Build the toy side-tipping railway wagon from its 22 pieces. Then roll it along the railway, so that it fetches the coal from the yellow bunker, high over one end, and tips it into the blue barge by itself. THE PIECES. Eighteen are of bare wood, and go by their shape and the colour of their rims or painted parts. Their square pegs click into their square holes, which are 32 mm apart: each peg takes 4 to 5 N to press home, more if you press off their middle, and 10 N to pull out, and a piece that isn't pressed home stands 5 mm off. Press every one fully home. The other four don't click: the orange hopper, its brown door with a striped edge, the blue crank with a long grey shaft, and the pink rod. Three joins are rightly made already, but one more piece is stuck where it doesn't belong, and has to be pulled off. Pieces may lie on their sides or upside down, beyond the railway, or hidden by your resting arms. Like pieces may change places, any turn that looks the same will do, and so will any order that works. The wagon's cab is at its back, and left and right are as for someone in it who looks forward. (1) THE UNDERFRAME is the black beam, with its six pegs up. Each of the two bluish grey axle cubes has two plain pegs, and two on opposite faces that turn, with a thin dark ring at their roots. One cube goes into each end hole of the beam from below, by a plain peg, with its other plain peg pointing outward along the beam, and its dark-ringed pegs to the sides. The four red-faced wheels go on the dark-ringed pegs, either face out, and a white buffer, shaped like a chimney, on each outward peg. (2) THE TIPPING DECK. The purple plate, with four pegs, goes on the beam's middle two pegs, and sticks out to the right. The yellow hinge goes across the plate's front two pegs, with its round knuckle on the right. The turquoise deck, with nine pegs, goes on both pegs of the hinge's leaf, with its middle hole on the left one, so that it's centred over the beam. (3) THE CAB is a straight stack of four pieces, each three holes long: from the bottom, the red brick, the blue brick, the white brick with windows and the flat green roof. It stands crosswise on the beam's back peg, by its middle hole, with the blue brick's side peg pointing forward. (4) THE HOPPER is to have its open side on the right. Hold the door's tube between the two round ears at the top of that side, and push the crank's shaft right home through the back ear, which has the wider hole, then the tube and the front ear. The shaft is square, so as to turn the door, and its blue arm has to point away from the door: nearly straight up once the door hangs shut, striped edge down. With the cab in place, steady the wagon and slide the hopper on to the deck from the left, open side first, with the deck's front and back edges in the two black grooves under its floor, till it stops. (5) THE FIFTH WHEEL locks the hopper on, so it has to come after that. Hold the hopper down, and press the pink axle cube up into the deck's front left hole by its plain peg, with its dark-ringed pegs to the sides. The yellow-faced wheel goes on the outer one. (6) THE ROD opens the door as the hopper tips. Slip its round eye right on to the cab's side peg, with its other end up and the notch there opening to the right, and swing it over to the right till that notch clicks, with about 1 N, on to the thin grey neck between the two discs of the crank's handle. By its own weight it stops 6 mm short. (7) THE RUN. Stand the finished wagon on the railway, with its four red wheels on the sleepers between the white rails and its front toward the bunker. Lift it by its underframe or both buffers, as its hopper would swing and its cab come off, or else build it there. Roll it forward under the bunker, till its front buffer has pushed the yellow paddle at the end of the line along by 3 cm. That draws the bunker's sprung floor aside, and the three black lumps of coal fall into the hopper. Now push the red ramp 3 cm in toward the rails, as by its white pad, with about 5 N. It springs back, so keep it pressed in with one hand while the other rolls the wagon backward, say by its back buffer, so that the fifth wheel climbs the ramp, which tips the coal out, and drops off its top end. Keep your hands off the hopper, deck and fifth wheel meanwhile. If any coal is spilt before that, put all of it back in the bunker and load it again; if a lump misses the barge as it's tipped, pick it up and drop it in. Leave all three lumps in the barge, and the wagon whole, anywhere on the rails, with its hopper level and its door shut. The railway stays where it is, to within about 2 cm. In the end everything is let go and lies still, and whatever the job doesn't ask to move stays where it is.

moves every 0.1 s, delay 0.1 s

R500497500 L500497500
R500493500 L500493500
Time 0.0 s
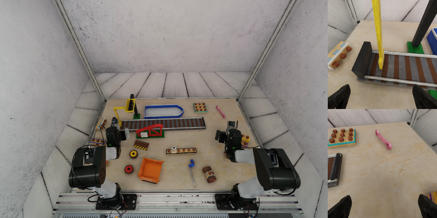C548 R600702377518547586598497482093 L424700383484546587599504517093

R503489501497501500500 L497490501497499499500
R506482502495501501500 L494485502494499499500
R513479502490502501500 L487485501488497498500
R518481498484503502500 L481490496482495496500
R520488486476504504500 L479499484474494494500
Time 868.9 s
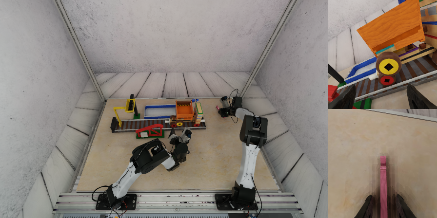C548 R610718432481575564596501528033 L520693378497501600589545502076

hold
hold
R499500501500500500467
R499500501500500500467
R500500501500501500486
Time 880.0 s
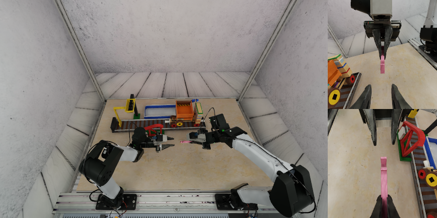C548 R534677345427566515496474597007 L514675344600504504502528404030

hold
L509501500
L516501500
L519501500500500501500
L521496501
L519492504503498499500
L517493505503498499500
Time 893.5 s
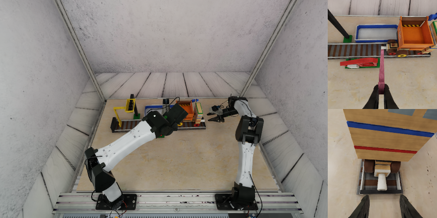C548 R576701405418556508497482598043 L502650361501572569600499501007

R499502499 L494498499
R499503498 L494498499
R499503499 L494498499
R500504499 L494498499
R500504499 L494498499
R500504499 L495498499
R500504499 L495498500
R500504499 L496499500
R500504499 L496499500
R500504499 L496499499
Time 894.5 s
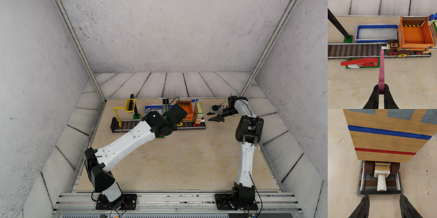C548 R576700405417556508497482598043 L501650361500572569600499501007

R500504499 L496499499
R500504499 L496499500
R500503500 L496498500
L496498500
L496498499
L496498500
L496498500
L496498500
R494507501 L497498499
R489513501 L496498500
R487516501 L497498500
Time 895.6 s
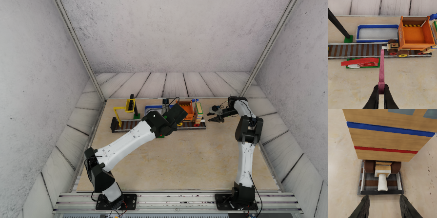C548 R575702405417556507497483599043 L501650361500572569600500501007

R487516502500499500500 L497498500
R491511504 L498498500
R494509505 L498498500
R495511504 L498498500
R496511502 L498498499
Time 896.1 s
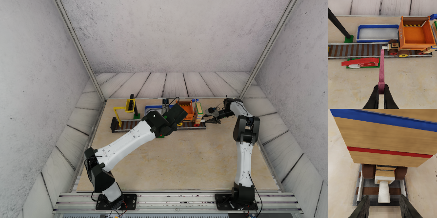C548 R570706405417555505495482598043 L501650361500572569600500501007

R495511501 L498498500
R495511501 L498498500
R494512501 L498498500
R496510501 L499498500
R497507501 L499498500
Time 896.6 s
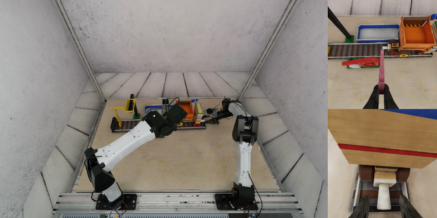C548 R569709405417556505495483598043 L501650361499572569600500501007

R499505501 L498498500
R500505500 L499498500
R500505500 L499498500
R500505499 L499498500
R500504499 L499498500
R500504499 L499498500
R500504499 L499498500
R500504499 L499498500
R500504499 L499498500
R500504499 L500498500
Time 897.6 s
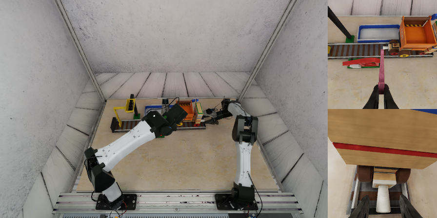C548 R568709406417556506495482598043 L500650361499572569600501501007

R500503500
hold
hold
hold
hold
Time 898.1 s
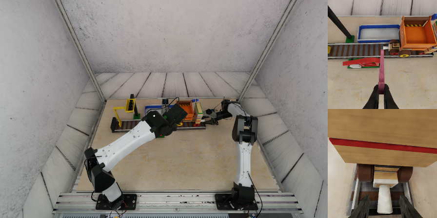C548 R568710406417555506496483599043 L500650361499572569600501501007

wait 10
R500499500501499500494
R500499500501499500494
R500499500501500500488
R500499500501500500488
R500499500501499500488
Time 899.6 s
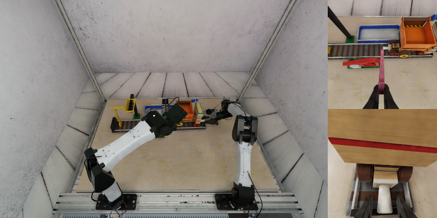C548 R568711405417555506496484599032 L500650361499572570600500501007

R500497501501499500488
R500496501501500500488
R500496501501500500489
R500497500501500500490
R500497500501500500494
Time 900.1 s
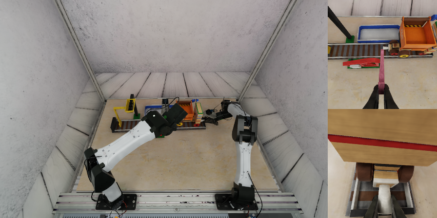C548 R568711406417555506496483598018 L500650361499572570600500501007

R500497500501499500494
R501497500500499499494
R501497500500499499504
R501497500
R500497500
R500497500
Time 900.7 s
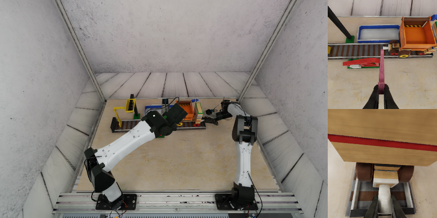C548 R568711406417555506496483599018 L500650361499572570600500501007

R500497500
R500497500
R500497500
R500497500
R500497500
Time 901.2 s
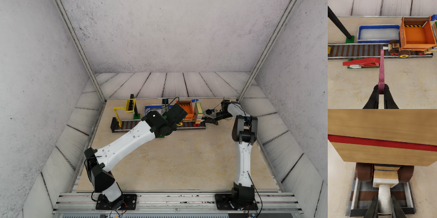C548 R568711406417556506496484599018 L500650361499572570600500501007

R500497500
R500497500
R500497500
R499497500
R499497500
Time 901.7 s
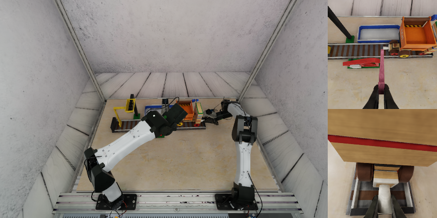C548 R568711406417556505495484599018 L500650361499572570600500501007

R499497500
R499497500
R499498500
R499497500
R500498500
R499498500
R500498500
R499498500
R499498500
R499497500
R495500500
R490503500500500499500
R480503499
R471503499
R464502498
R462502498500501497500
R461502498500501496500
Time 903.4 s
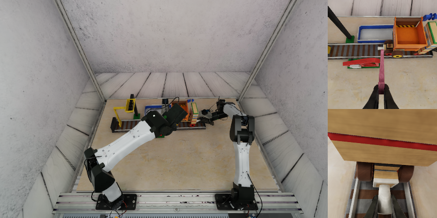C548 R559711405416554505494483598018 L500650361499572570600500501007

R461502498500501496500
R460503498500502497500
R460503498500502497500
R461503498499502497500
R460502498499502497500
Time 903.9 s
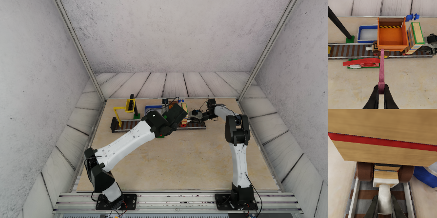C548 R543711405416555504494483598018 L500650361499572570600500501007

R462503498499503497500
R466503498500503497500
R475503499500503497500
R479503499500503497500
R483503499500503497500
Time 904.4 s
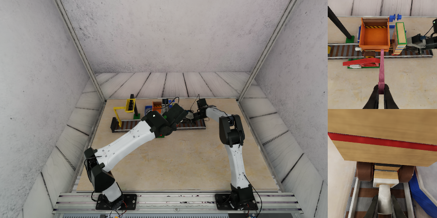C548 R528711404416555503493484598018 L500650361499572570600500501007

R485503499500503497500
R489503500500503497500
R491503500500503497500
R492503500500503497500
R491503500500503497500
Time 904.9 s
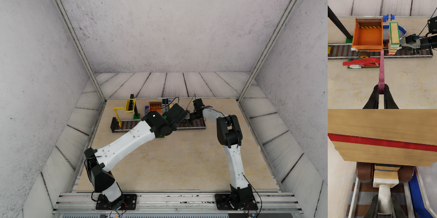C548 R523711404417555503493484598018 L500650361499572570600500501007

R491503500500503497500
R492503500500503497500
R493503500500503498500
R496503500500503498500
R498503500500502498500
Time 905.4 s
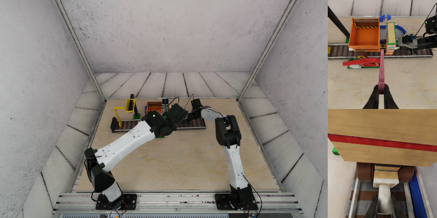C548 R520711404417555504494484598018 L500650361499572570600500501007

R499503500500502498500
R500503500500502498500
R499503500500502498500
R499503500500502498500
R499503500500502498500
R499503500500502498500
R500503500500502498500
R500503500500502498500
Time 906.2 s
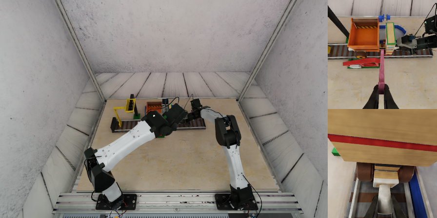C548 R519711404417555504494484599018 L500650361499572570600500501007

R501503500500502498500
R502503500500502498500
R502504500500502498500
R502504499500502498500
R502504499500502498500
R503504499500502498500
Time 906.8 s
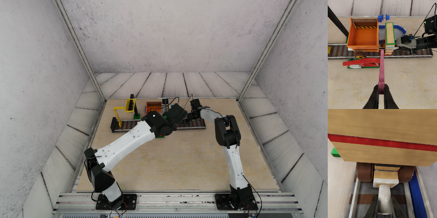C548 R519711404417555504494484599018 L500650361499572570600500501007

R503503500500502497500
R503504499500502497500
R503503500500502497500
R503503500500502497500
R503503500500502497500
R503503500
R502503501
R502503501
R502503501
R502500501501501499500 L501503502501499500493
R501496502501500500500 L503506503501498500493
R501496502 L501511510
R501496502 L499518517501497500493
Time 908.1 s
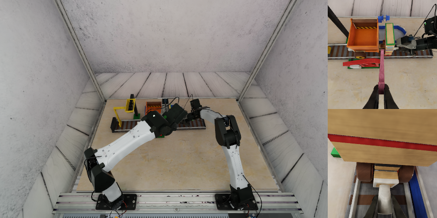C548 R519711404417555504494484599018 L500649362499571570600500502007

R501496502 L498525522
R501496502 L497530525
R501496502 L500531527
R501497502 L503531526
R501496502 L506528520
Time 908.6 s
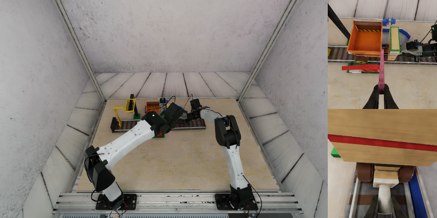C548 R519711404417555504494484599018 L498654369496569572600499506007

R501497502 L506529517498502502493
R501497502 L505528515497502502493
R501497502 L504528514497502501493
R500497502 L504525511497502501493
R501497502 L504524509497502501493
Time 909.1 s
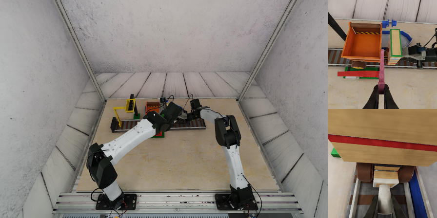C548 R519711404417556504494484599018 L498659374496569573600499506007

R500497502 L504523509497502501493
R501497502 L504525510496502501493
R500497502 L503526510496502502493
R500497502 L504526509496502502493
R500497502 L504525508496502502493
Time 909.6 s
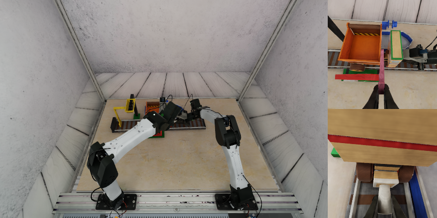C548 R519711404417556504494484599018 L498660376497568573600499506007

R500497502 L504523507496502501493
R500497502 L503521505496502501493
R500497502 L503521504496502501493
R500497502 L504520503496502502493
R500497502 L503520502496502502493
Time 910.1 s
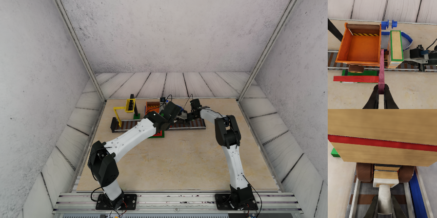C548 R519711404417556504494484599018 L498661378497568573600499505007

R500497502 L503520502496501502493
R500497502 L503519502496501502493
R500498501 L503519502496501501493
R500498501 L503519502496501501493
R500498501 L503519502496501501493
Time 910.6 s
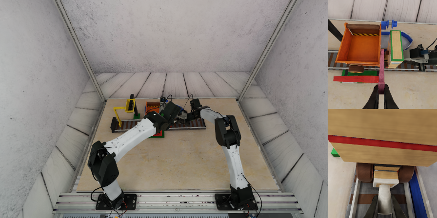C548 R519711404417556504494484599018 L498662378497568573600499505007

R500498501 L503519502496501501493
R500498501 L503519502496501502493
R500498501 L502518502496501501493
R500498501 L501512502
R500498501 L501506501
R500498500 L501504501
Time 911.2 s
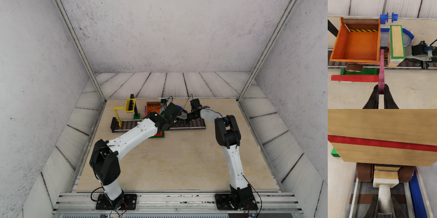C548 R519711404417556504494484599018 L498665378497570571600500505007

R499498500 L501504501
R499498500 L501504501
R499498500 L501504501
R499498500 L501504501
R499498500 L501504501
R499498500 L500504501
R499498500 L500504500
R499498500 L500502500
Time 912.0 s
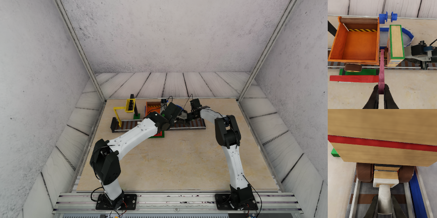C548 R519711404417556504494484599018 L499666378497571571600500504007

R500498500
R500498501
R500498500
R500502500500500500500 L500503502
R501505499499501498500 L500506505
R501505499 L499510509
R502505499 L499512511
R502505500 L499510508
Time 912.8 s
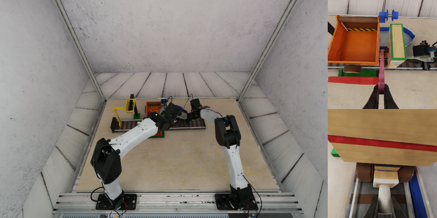C548 R519711404417556504494484599018 L498668380497571570600500505007

R502505500 L501507507
R502505500 L502505507
R502505500 L501505508
R502505500 L501505506
R502505500 L500505506
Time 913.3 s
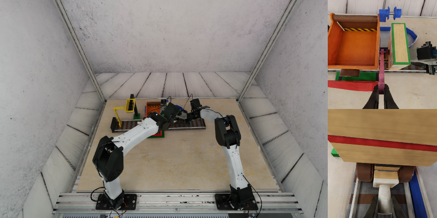C548 R519711404417556504494484599018 L498672383497571570600500505007

R502505500 L501505506
R502505500 L500504504
R502505499 L500504503
R502504499 L500503502
R502505499 L501501502
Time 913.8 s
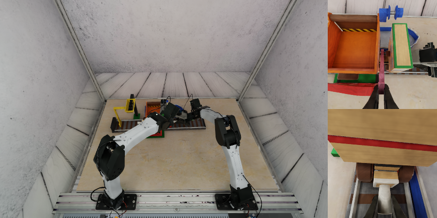C548 R519711404418556504494484599018 L498673384497571570600500504007

R502504499
R502504499
R502504499
R502504499
R502504499
R501504499
R501504499
R502504499
R502504500
R502504500
R501504499
R501504499
R501504499
R502504500
R502504500
R502504500
R501504499
R501504499
R501504499
R502504500
R502504500
R502504500
R501504499
R501504499
R500500499500500500500 L502500500500501501493
R500497499 L505500499
R500497499 L505499499
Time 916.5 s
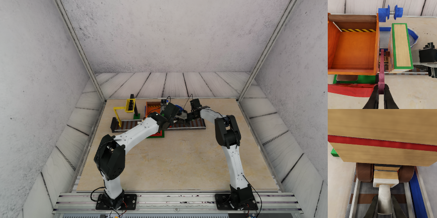C548 R519711404418557504494485599018 L498674385497571570600500504007

R500498500 L508498499
R500498500 L510495499
R500498500 L509494500
R500498500 L507495498
R500498500 L504496496
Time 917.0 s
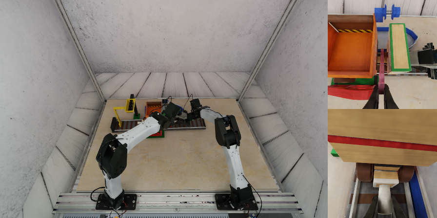C548 R519711404418557504495485599018 L500674386497571570600501504007

R500498500 L504496496
R500498500 L504496496
R500498500 L504496496
R500498500 L504496496
R500498500 L504496496
R499498500 L504496497
R499498500 L503497498
R499498500 L503498499
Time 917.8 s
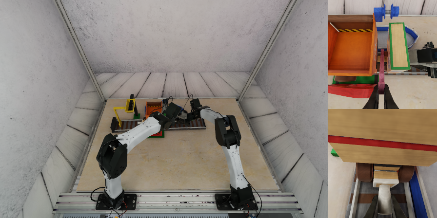C548 R519711404418557504495485599018 L500674385496571570600502504007

R499498500 L502498500
R499498500 L502498500
R499498500 L502498500
L502499500
L502499500
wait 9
L504498499500501498493
L508496498501502496493
L508495498501502496493
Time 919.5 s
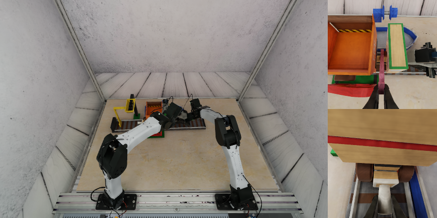C548 R519711404418557505495485599018 L500674385496571570600501504007

L507495497501503496493
L507494496500503497493
L503494496
L503496498500502498493
L503497500
L502499502
L501500504500501498493
L501500504
L500501505
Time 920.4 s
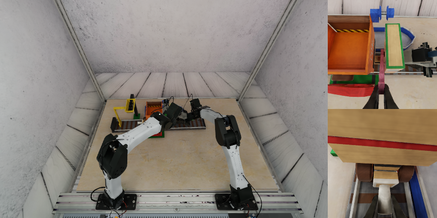C548 R519711404418557505495485599018 L502673385498571571600500503007

L499502506
L499503506
L500504506
L500501503
L500498500
L500498500
L499498501
L498498502
L498498502
L499498501
L498498502
L498498501
L498498502
L498498502
L499498501
L499498501
L498498502
L498498502
L499498501
L498498502
L498498502
L498498502
L499498501
L498498502
L499498501
L499498501
hold
L500498501
L500498501
hold
L499499501500501498508
L499500501
L499497504
L498494507
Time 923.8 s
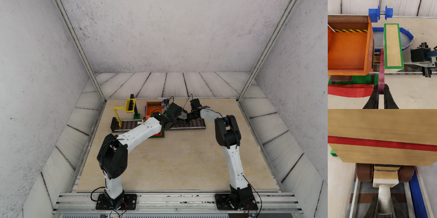C548 R519711404418557505495485599018 L502673385498571571600499503007

L498489512
L498485517
L499481524502500498500
L498478530504499497500
L498477536505498497500
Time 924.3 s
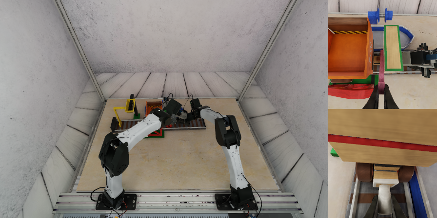C548 R519711404418557505495485599018 L502672387500574567600499502008

L497478539506498497508
L497481540506498498500
L498487536505498498500
L499493525503499499500
L499496521
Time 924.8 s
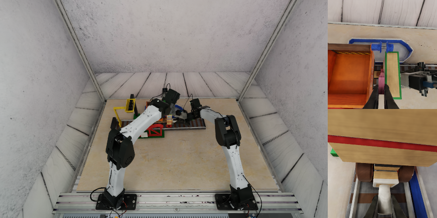C548 R519711404418557505495485599018 L501666399499572569600497504008

L499497519
L499498519
L499498515
L499499514
L499499514
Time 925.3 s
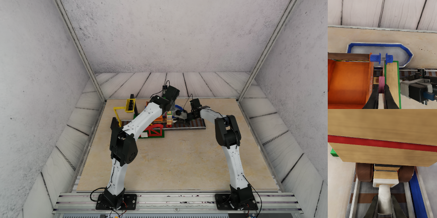C548 R519711404418557505495485599018 L501665404499572570600497504008

L498499516
L498500514502499499500
L498500514
L498500513
L498500512
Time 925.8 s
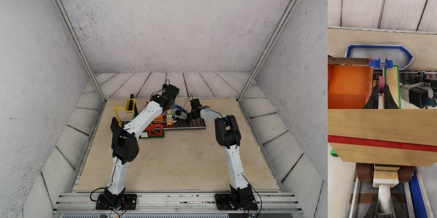C548 R519711404418557505495485599018 L501665406499572570600497504008

L498500510
L498500508
L498500508
L498500508
L498500508
L498500508
L498500508
L499500507
L499500506
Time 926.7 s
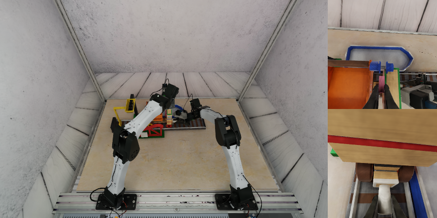C548 R519711404418557505495485599018 L501665408499572570600497505008

L500499504
L501499502
L501499502
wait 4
R501503499 L502499501501500501500
R502506499499501499500 L505500500500501503500
R503507499499501498500 L506500500500502503500
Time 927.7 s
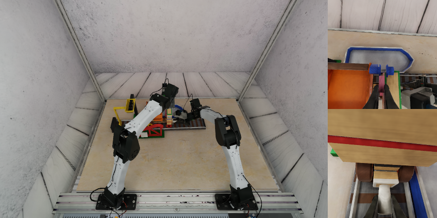C548 R519711404418557505495485599018 L501665409499571570600497505008

R503507499 L504500499500501503500
R503507499 L501499498
R503507499 L501499498
R503507499 L501499497
R502507499 L501499497
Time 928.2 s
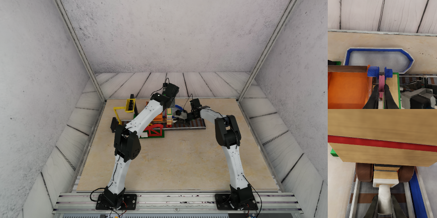C548 R519711404418557505495485599018 L502666410499571570600498504008

R502507499 L501499497
R502506499 L501499497
R502506499 L501499497
R502506499 L501499497
R502506499 L500499497
R502506499 L500499498
R502506499 L500499498
R502506499 L500499498
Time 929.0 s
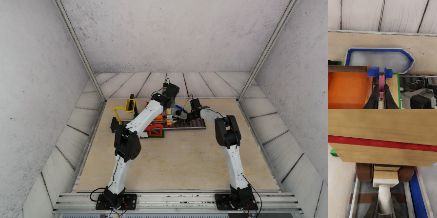C548 R519711404418557505495485599018 L502666410498571570600499504008

R502506499 L500499498
R502506499 L500499498
R502506499 L500499498
R502506499 L500499498
R502506499
R502506499
